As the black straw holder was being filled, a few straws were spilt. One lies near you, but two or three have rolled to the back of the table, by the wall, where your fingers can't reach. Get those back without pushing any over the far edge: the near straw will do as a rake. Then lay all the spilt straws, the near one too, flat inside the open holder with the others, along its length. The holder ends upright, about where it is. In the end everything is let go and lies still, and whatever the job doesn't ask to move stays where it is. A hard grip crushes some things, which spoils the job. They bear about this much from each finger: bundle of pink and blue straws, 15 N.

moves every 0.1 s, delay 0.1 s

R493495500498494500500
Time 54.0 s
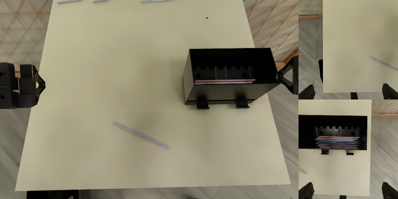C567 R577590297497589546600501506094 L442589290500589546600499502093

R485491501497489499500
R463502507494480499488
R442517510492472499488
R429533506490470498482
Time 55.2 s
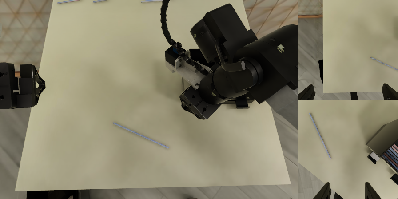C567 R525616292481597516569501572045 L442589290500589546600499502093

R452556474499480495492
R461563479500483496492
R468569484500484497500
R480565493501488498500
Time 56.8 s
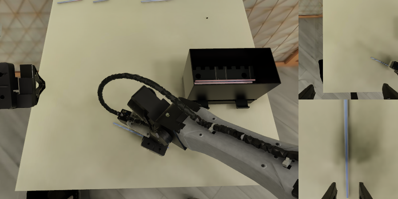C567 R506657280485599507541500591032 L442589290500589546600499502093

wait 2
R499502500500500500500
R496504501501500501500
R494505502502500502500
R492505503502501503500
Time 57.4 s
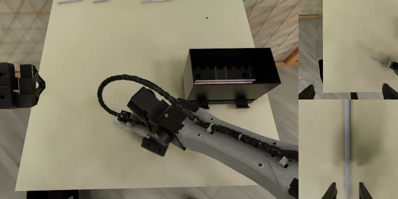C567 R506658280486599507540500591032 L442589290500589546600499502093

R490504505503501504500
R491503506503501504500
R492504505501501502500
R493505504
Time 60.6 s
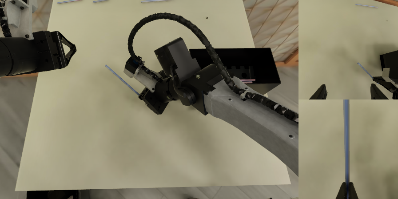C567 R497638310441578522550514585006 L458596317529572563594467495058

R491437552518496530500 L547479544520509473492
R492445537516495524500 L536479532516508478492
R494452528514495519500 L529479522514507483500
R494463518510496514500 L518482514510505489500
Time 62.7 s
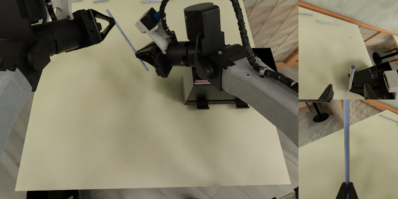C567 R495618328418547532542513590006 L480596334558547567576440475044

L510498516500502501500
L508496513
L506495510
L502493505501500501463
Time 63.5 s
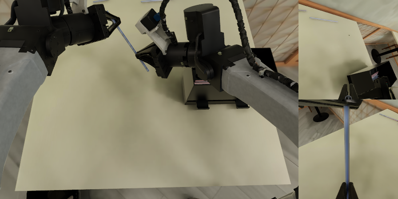C567 R495618328418548532542513590006 L485599339561548563575439474005

L496490502
L496490502
L496490502
L496490502
L496490502
L497491502
L498492501
L498494500
R500503499 L499495500
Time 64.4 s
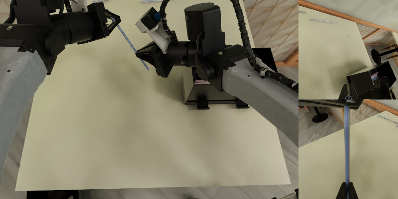C567 R495617328418547533543512590006 L485598339561548563575440473005

R500503499 L499495500
R500503499 L498495500
R500503499 L499495500
R500503499 L499495500
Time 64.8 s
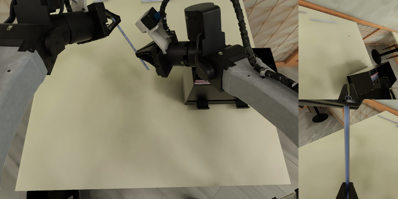C567 R495617328418547533543512590006 L485598339560548563576440474005

R500502499 L499495500
R500503499 L499495500
R500502499 L499496500
R501502499 L499496501
R501502499 L500496501
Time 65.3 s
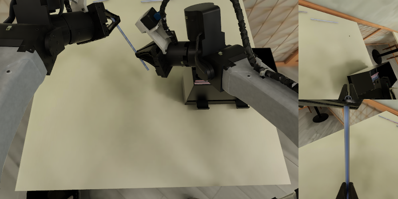C567 R495617328418547532542512590006 L485598339560549564576440474005

R501503499 L500496501
R500502499 L500496501
R500502499 L500496501
R501502499 L500496501
R501502499499500499526 L500496501
R501502499499500500526 L500496501
R506495499501501501514
R510488500504502502500 L502514498495501499500
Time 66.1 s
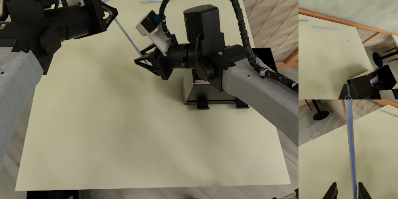C567 R496620327419550530543515589030 L484592340559544568576442471005

R520481497506504503500 L503523498492502500500
R528471495508505503500 L503524498492502500500
R533464494510507504500 L500519512496500502500
R534462493511507504500 L498513526501498504500
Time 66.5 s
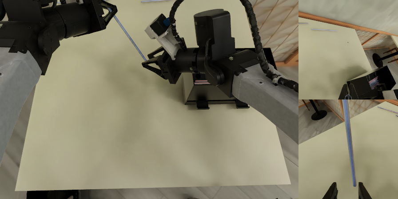C567 R502618324420550533547516587031 L483592340559544568576443471005

R522473496509505504500 L493500550511495508500
R510483500507502503500 L489484568521492512500
R501491504505500502500 L485472580529489515500
R500494505505500502500 L483468583533487517500
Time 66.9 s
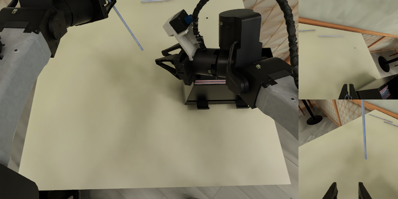C567 R509611322421547540551512585031 L481595355553543574581449471005

R500493505505500502500 L483467581534486517500
R500493505505500502500 L483467579535484517500
R499492505505500502500 L482471575535482516500
R499492504504500502500 L480475571535480515500
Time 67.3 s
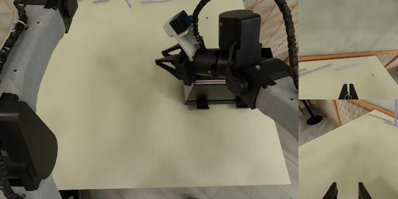C567 R509611322421547541551512585031 L476588380537524590591471470005

R500494503503500501500 L480490566534479513500
R500497501 L479503562534478512500
L483529551528481510500
L487548540523484508500
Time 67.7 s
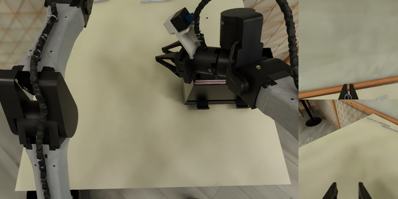C567 R509610323421544542551509586031 L471587400521501598597489479005

L492561526516489505500
L497562517513492504500
L500552509510495503500
L502540504510497503500
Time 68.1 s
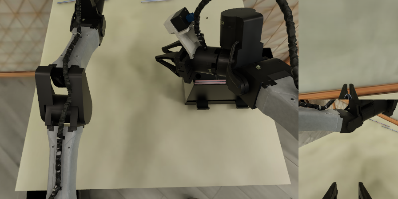C567 R509610323421544542551509586031 L467615412509489599600498491005

L503524500509498502500
L503514499509498502500
L503503499507498501500
L504498499506498501500
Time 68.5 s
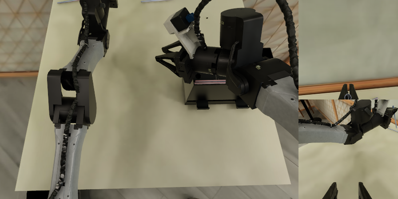C567 R509610323421544542551509586031 L466626412508485599600499492005

L504498499504499501500
L505500499503499501500
L505503499
L505504499
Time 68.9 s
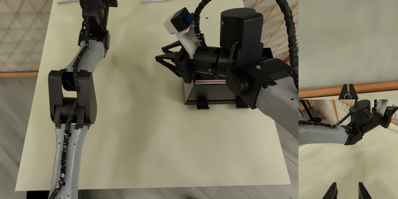C567 R509610323421544542551509586031 L466624412507482598600500493005

L504505500
L502506500
L500505500
L498502500
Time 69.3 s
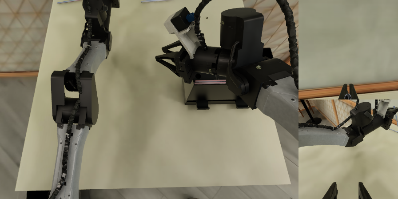C567 R509610323421544542551509586031 L468625412507481598600501493005

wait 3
L499505500499500500500
L499510500497500500500
L499510500497500500500
L499512499496500500500
L499510498496500500500
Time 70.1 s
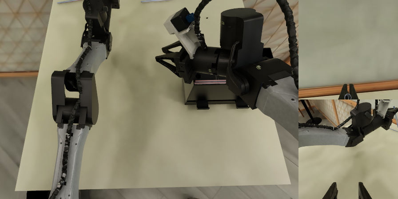C567 R509610323421544542551509586031 L468626412507481598600501493005

L499507498496500500500
L499498497497500500500
L499490496498500500500
L499486494497500500500
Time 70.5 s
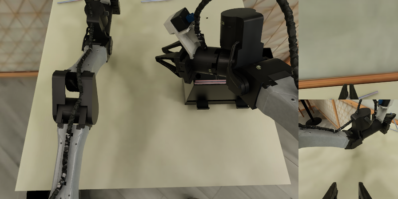C567 R509610323421544542551509586031 L468633411507486599600501493005

L499478493497500500500
L498470489497500500500
L498466487497500500500
L498467482496500500500
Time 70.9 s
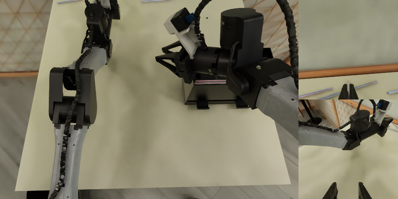C567 R509610323421544542551509586031 L467637409507494600600501493005

L498468478495500500500
L497471470493500500500
L497471465493500500500
L499471458493500500500
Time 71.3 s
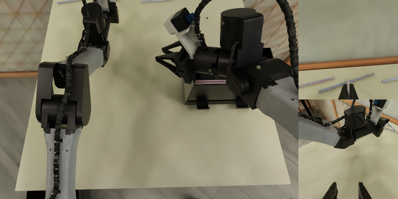C567 R509610323421544542551509586031 L467635401507504600600501493005

L500471453493501500500
L505473449493502500500
L511474448494503500500
L517477450495504500500
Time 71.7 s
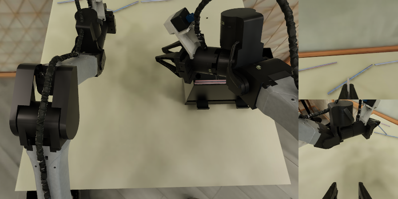C567 R509610323421544542551509586031 L466633386507515599600501493005

L520481453495505500500
L520484455496505500500
L519486456496505500500
L518487456497505500500
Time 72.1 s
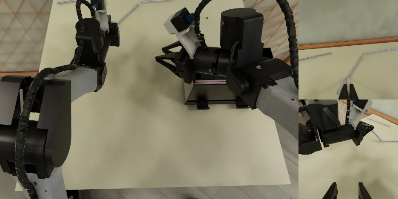C567 R509610323421544542551509586031 L472631371511521597599501489005

L518486457497505500500
L511463465503503499500
L504440473509502498500
L508430499512502498500
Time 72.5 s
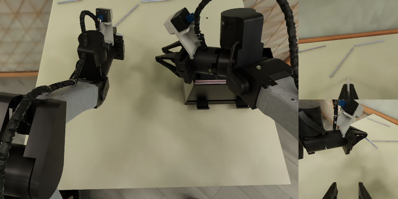C567 R509610323421544542551509586031 L477628359515524596599501484005

L515434520511503498500
L525456542508504499500
L532477553504505499500
L536505557500505500500
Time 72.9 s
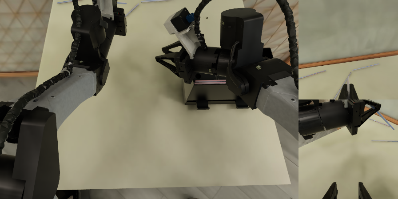C567 R509610323421544542551509586031 L481604367518506598598501482005

L537519556498505500500
L538520552499505500500
L539515549501504500500
L539516543502504499500
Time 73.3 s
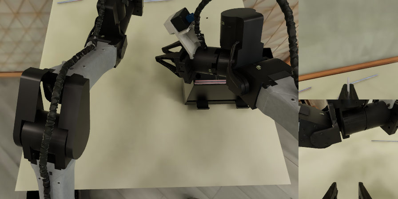C567 R509610323421544542551509586031 L493609387522503597597501478005

L539520539503504499500
L537531533502504499500
L535539529501504499500
L527545520500503500500
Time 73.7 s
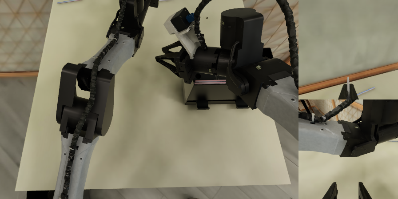C567 R509610323421544542551509586031 L506614401527495596596501473005

L520547513500503500500
L511538507
L506525504
L503507502
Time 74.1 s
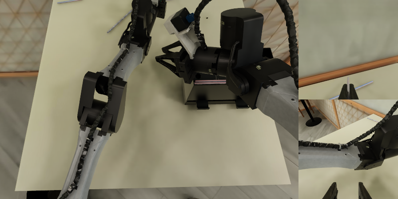C567 R509610323421544542551509586031 L512631405529496596596501471005

L503494500
L502489500
L502491500
L502492500
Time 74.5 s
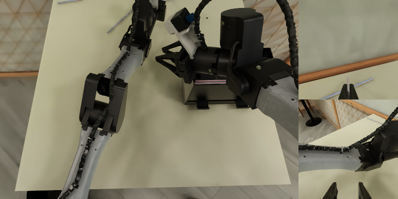C567 R509610323421544542551509586031 L512633406529496596596501471005

L503491500
L502494500
L502498499
L502501499
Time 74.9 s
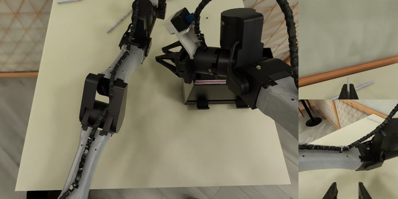C567 R509610323421544542551509586031 L512631406529494596596501471005

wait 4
R508498503497504498500 L503496499496501501500
R516497506494508496500 L506491499493501502500
R530493509490516493500 L505499499489501503500
R543486513488523491500 L504503499488501503500
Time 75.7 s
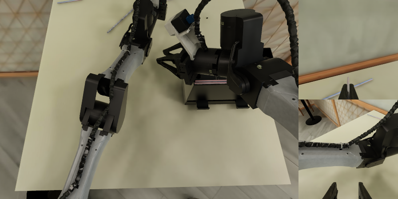C567 R511611322423548542553512584031 L513634406530498596596501470005

R553483509486527489500 L502493499493500502500
R557486504484529487500 L500484500497500501500
R554492497483527488500 L499479499
R549497493483524488500 L499477499499500500500
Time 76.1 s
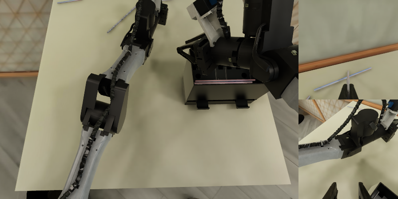C567 R525605325438559552572515568031 L514639405530508595595501470005

R540500491486519490500 L498476498
R532500492489515492500 L498477497498500500500
R521500494493511495500 L498477495
R514498498496507496500 L498477495498500500500
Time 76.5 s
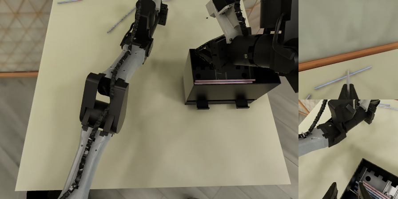C567 R534605323451570553582516555031 L514640405530509595595501470005

R509496501499505497500 L497476493498500501500
R508494503501504498500 L496476492497500501500
R507493504501504499500 L495475488496500501500
R506493504501503499500 L495474486496500501500
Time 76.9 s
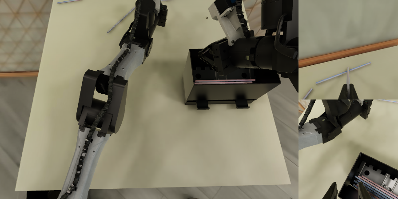C567 R536606321455573551584516551031 L513640402530514594595501470005

R505493504502503499500 L493474481495500501500
R503495503 L492474477495500501500
R502499501 L489475469494500502500
L488475464493500502500
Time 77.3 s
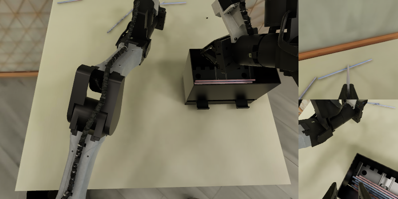C567 R538604322457573553586515549031 L511639396529523593595501470005

L488474460494500502500
L490474459494501502500
L494477457495501501500
L499480456495502501500
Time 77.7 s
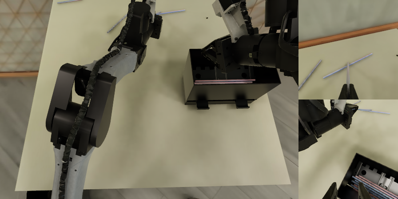C567 R538604322457573553586515549031 L507638383529533590595501469005

L503483456495503501500
L506484457496504501500
L507486459497504501500
L508488461497504501500
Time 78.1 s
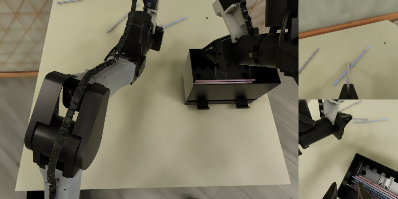C567 R538604322457573553586515549031 L508637369531539587594501466005

L509488463497504501500
L509488463498504501500
L507488463498504501500
L506489462498504501500
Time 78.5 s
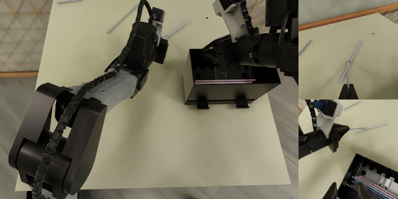C567 R538604322457573554586515549031 L512637357534544583592501461005

L501465469503503498500
L495442476508501496500
L482430503509496496500
L472431527507491497500
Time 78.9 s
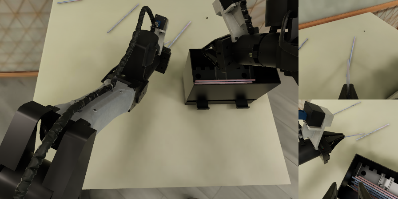C567 R538604323457573554586515549031 L513629348537542583591501459005

L462451548504488498500
L452469559501486499500
L446494560497486500500
L445510558494487501500
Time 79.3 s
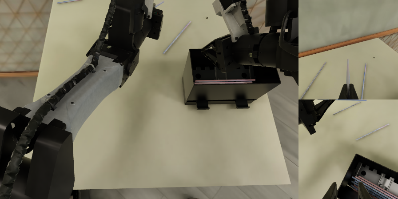C567 R538604323457573554586515549031 L504607363531529591595501468005

L442512553494488501500
L440505551496488500500
L436501547498489500500
L434502544499489500500
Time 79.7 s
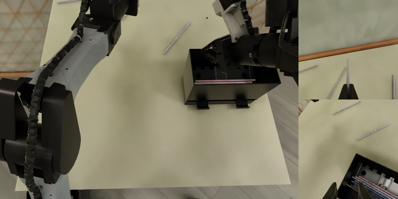C567 R538604323457573554586515549031 L488610380519532593598501480005

L431508539498489500500
L430513536497490500500
L429519531496490500500
L428522527496491500500
